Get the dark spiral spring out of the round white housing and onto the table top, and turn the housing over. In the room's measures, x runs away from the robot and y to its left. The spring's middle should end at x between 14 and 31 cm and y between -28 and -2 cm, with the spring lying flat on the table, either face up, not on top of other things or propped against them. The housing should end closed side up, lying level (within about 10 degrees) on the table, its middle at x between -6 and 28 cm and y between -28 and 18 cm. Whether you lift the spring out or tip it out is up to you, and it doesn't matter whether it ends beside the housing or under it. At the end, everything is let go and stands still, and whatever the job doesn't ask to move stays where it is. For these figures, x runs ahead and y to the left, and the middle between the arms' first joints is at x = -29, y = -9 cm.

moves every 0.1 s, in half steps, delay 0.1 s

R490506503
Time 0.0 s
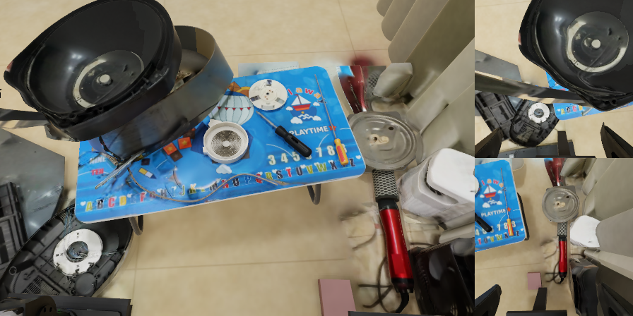C564 R592572294504588547600500492092 L415569306501586551600503493092

R480510507
R455520516500500500493
R439524522502502499493
R452518515503506500500
R453516514504510499492
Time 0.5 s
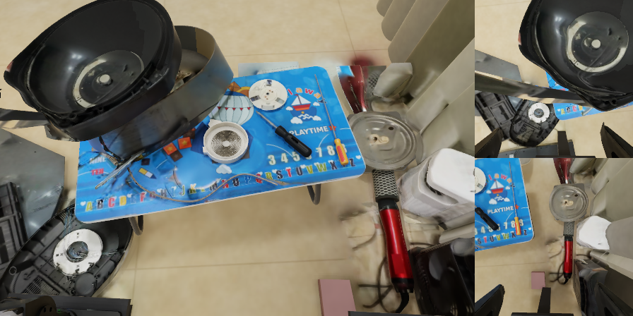C564 R582579297501590544600501495086 L415569306501586551600503493092

R446518517506510498492
R432524519504510499500
R457514512504512499500
R459514515504512499492
R450522524503510498492
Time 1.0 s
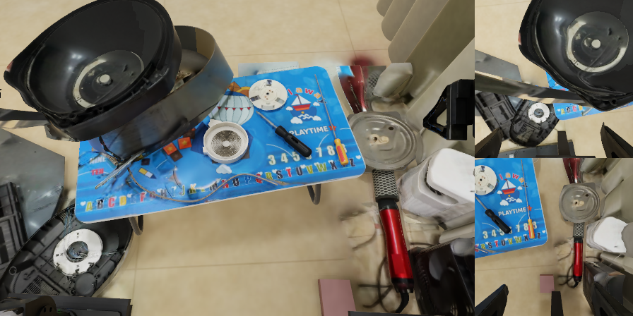C564 R571583301502589545600501493075 L415569306501586551600503493092

R436532527502508499500
R455528520499510498500
R455526520502510499492
R447526526503510498492
R434534528502508499495
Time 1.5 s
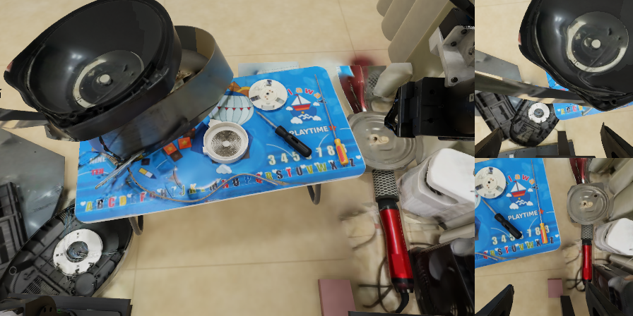C564 R558589305503589546600501493064 L415569306501586551600503493092

R455528520500508497500
R455526520502508499492
R447524526504508499492
R432534529502508499500
R450524524502508499500
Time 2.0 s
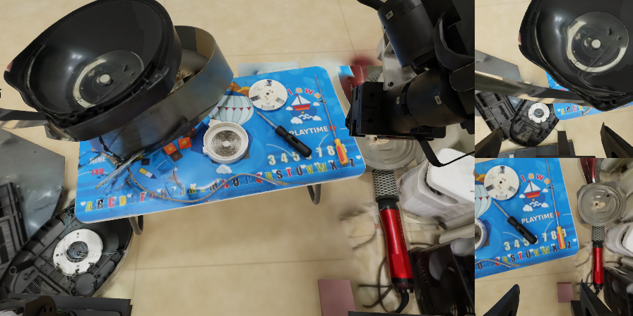C564 R545597309504590543600500492056 L415569306501586551600503493092

R450516526504508499492
R441508535508506501492
R425514540508506501500
R443504534510506503500
R443500534511506502492
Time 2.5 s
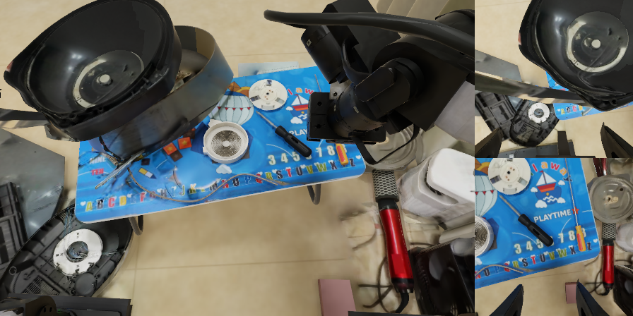C564 R534606312506592540599498490049 L415569306501586551600503493092

R435498540512506503492
R418508544512504503500
R440506533510504503500
R443508534510506503493
R437506539511506505493
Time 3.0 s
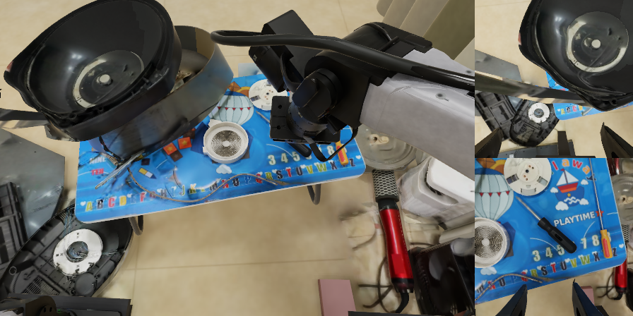C564 R523612316507591540599497489038 L415569306501586551600503493092

R428512540510504503500
R427524536507504503494
R433526537510506503494
R446516532510506503500
R456514527510504503500
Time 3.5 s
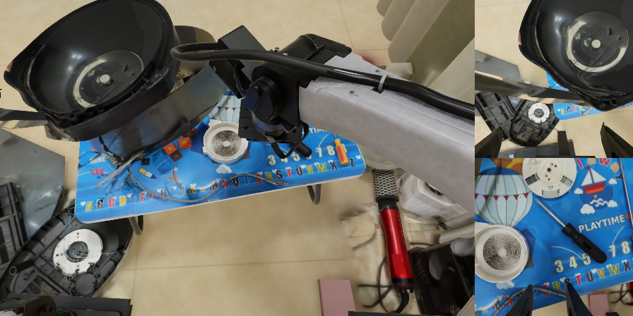C564 R511621320508591540599497487030 L415569306501586551600503493092

R463510527511504505500
R464510526510502503500
R472504520508502501500
R474500519510502503500
R477498519510502503500
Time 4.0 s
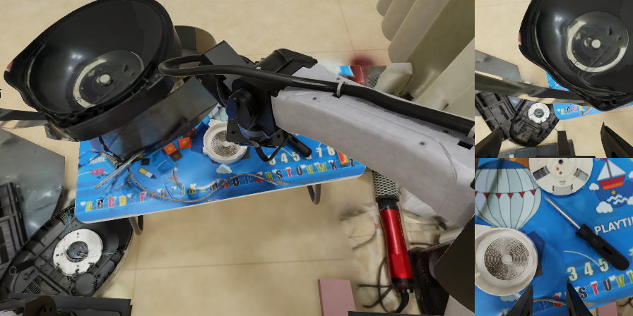C564 R508626322508591540599498486030 L415569306501586551600503493092

R479500518510500503500
R479504515507500503500
R482506513506500501500
R485510511
R485506511506500501500
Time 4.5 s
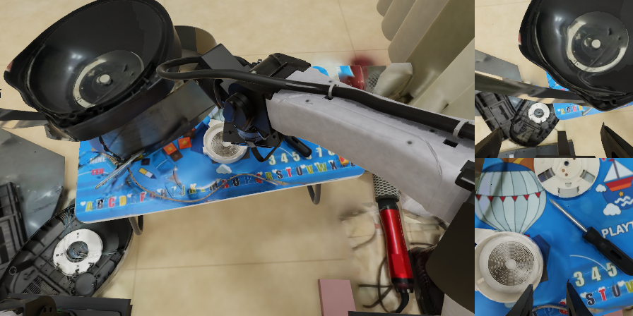C564 R506628323507591541599499485030 L415569306501586551600503493092

R486502508506500501500
R489504505
R491504504
R492504503
R494504502
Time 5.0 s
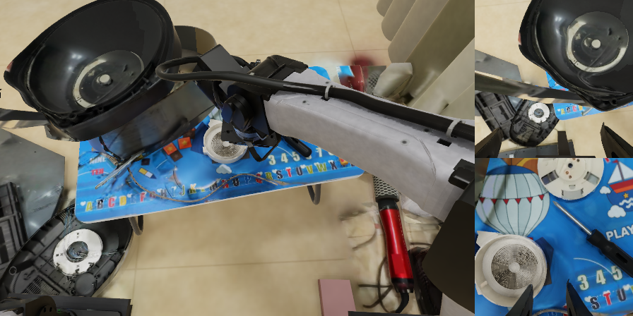C564 R505628324506590542599500485030 L415569306501586551600503493092

R494504502
R494504502
R497504502
hold
R500498503
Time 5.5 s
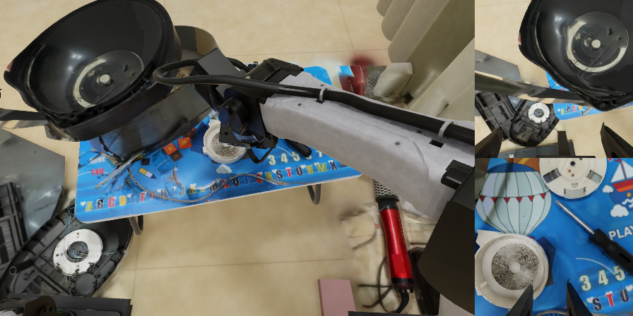C564 R504629324507590543599499485030 L415569306501586551600503493092

R500496503
R500496503
R500496503
R500496503
R500498503
R500498503
hold
R498504504502500499495
R496512505502500499495
R494530509500500500494
R494540509
R498540504
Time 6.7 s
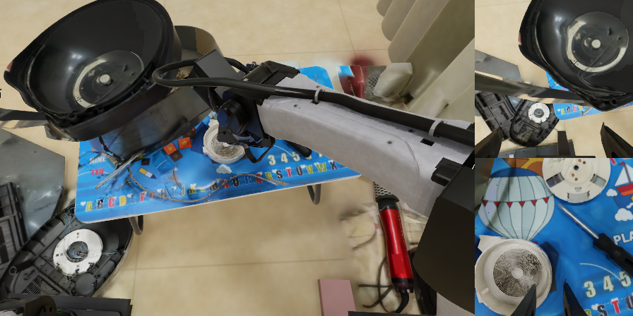C564 R503632326506589545599501485022 L415569306501586551600503493092

R502538499
R502532499
R503528498
R503526498
R505526496
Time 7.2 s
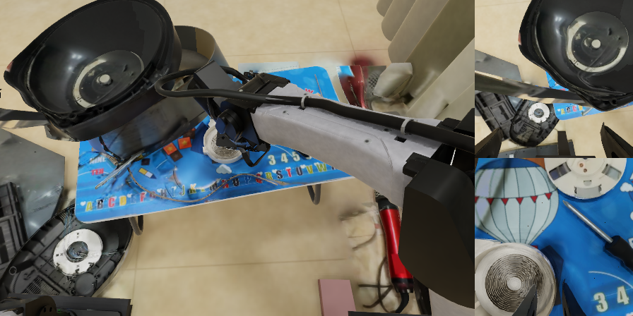C564 R502637327506589544599500485022 L415569306501586551600503493092

R505526496
R506524495
R505520496
R505516496
R505514496
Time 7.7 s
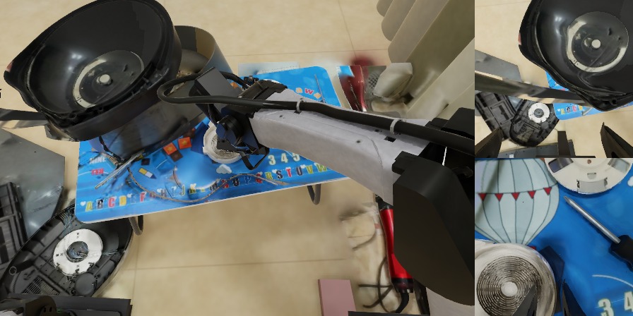C564 R502640327506589544599500485022 L415569306501586551600503493092

R505512496
R505510496
R503510498
R503508498
R503508498
R503506498
R503506498
R503506498
R503506498
R503506498
R503506498
R503506498
R503506498
R503506498
R503506498
R503506498499502498495
R502504499500502500495
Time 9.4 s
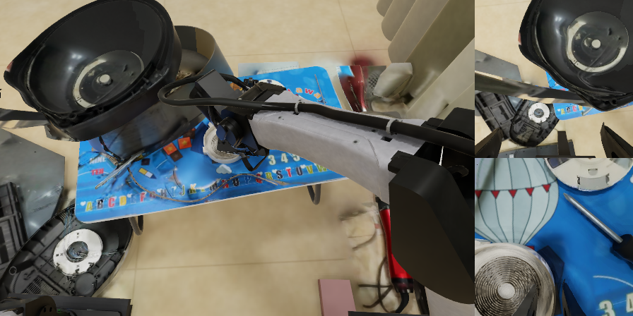C564 R503641326507590544599500485020 L415569306501586551600503493092

R502502499500502500492
R502502499500502500492
R502502499500500500493
R502500499500500500495
R501498502500500500495
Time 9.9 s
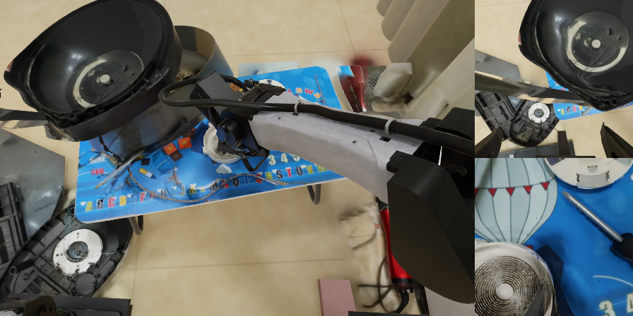C564 R503642326507590544599499485006 L415569306501586551600503493092

R501498502500500500495
R500498503500500500495
R498498501500500500495
R498498501500500500506
R500496503
R500496503
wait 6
R500496503
R498496504
R500496503
R498496501
R503492500
R506486498
R515470494500496497500
R522454489501492494500
R535434490500486490500
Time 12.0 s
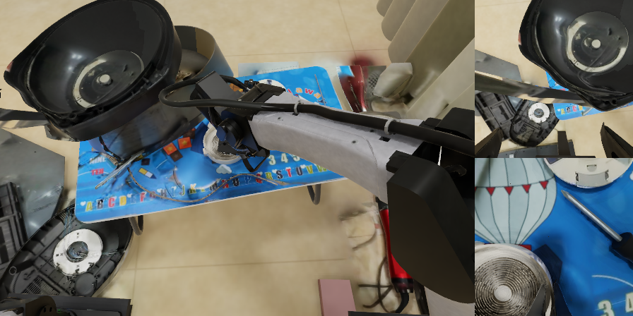C564 R504641325509590542599497486006 L415569306501586551600503493092

R543416494503478488500
R549400509507470485500
R555388522511466482500
R558392529512460476500
R553396538513456473500
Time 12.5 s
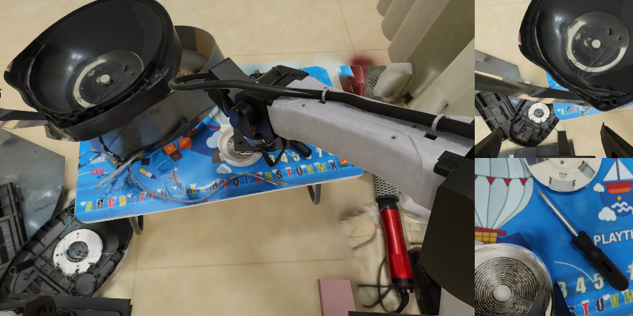C564 R515632324515591539598482502006 L415569306501586551600503493092

R544400547514452472500
R537402555517452473500
R534406557519450471500
R534410557520450470500
R531412559522450469500
